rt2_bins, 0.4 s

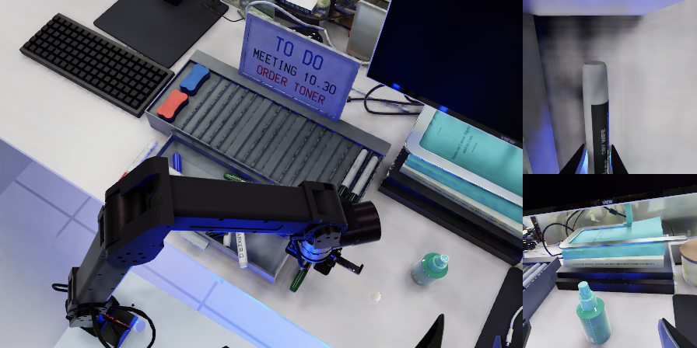R 241 -256 164, 98 19 -8, 18 -97 -17, 88. L 271 3 41, 8 -1 -100, -4 -100 0, 14. Camera 25 -26 867, 38 21 -90, 48 -88 0

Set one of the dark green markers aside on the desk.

0 128 128 128 128 128 128 0 128 128 121 128 128 128 255
